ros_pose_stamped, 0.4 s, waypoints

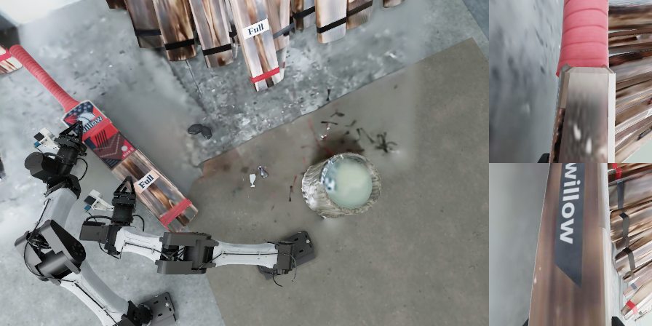R 414 138 51, 88 -38 -29, 13 -40 91, 47. L 657 219 69, 80 -58 -17, 6 -20 98, 30. Camera 176 -181 947, 16 -7 -98, -39 -92 0
right_pose: {position: {x: 0.4137, y: 0.1377, z: 0.0513}, orientation: {x: 0.732, y: 0.332, z: 0.402, w: 0.439}}
right_gripper: {position: 0.0474}
left_pose: {position: {x: 0.6569, y: 0.2192, z: 0.0694}, orientation: {x: 0.701, y: 0.304, z: 0.329, w: 0.554}}
left_gripper: {position: 0.0303}

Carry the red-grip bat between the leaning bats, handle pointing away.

right_pose: {position: {x: 0.4029, y: 0.1292, z: 0.0458}, orientation: {x: 0.719, y: 0.350, z: 0.383, w: 0.462}}
right_gripper: {position: 0.0371}
left_pose: {position: {x: 0.6470, y: 0.2052, z: 0.0490}, orientation: {x: 0.715, y: 0.298, z: 0.287, w: 0.563}}
left_gripper: {position: 0.0201}
